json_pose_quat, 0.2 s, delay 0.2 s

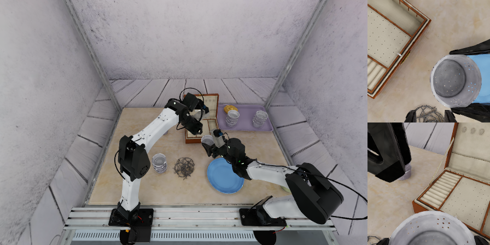R 334 -76 162, 76 58 -30, 61 -79 0, 75. L 360 -20 218, 15 -50 -85, -79 -58 20, 26. Camera -121 50 851, 65 1 -76, 0 -100 -1
{"right": {"position": [0.334, -0.076, 0.162], "rotation": [0.189, -0.764, -0.259, -0.560], "gripper": 0.075}, "left": {"position": [0.360, -0.020, 0.218], "rotation": [0.200, 0.871, -0.410, 0.182], "gripper": 0.026}}

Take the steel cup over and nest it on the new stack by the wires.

{"right": {"position": [0.334, -0.082, 0.166], "rotation": [0.186, -0.763, -0.242, -0.570], "gripper": 0.064}, "left": {"rotation": [0.198, 0.871, -0.410, 0.183]}}
